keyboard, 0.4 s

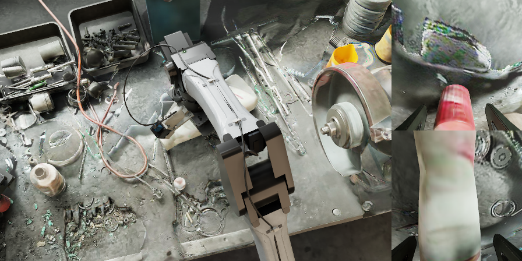R 11 861 391, 10 99 4, -60 3 80, 92. L -424 864 190, 6 100 -3, 51 -1 86, 72. Camera 903, 0 92 38, 100 0 0

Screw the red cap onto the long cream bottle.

R> d1 f4
